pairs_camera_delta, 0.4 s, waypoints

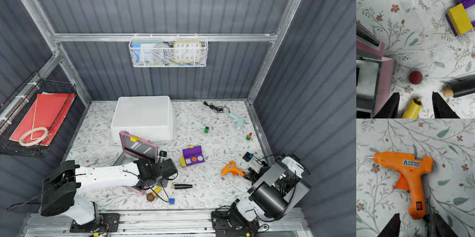R 346 270 832, -40 27 87, 67 -56 48, 42. L -83 279 809, 9 31 95, 97 19 -16, 43. Camera 867, -1 -64 -77

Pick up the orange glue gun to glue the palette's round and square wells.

R: position x=-5 y=-4 z=+1 rotation rx=+1.9 ry=-2.0 rz=+0.7 grip=+1 | L: grip=+1
